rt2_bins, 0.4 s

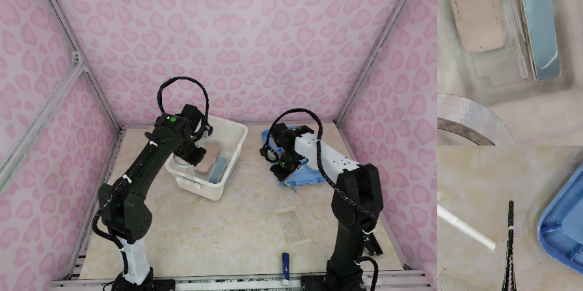R 356 -189 106, 1 -1 -100, 66 -75 1, 10. L 376 138 209, 22 -13 -97, -61 -79 -3, 8. Camera -112 52 885, 63 0 -77, -2 -100 -2

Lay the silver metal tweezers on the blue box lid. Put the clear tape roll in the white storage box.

0 161 97 122 128 128 86 255 155 108 97 126 131 123 255
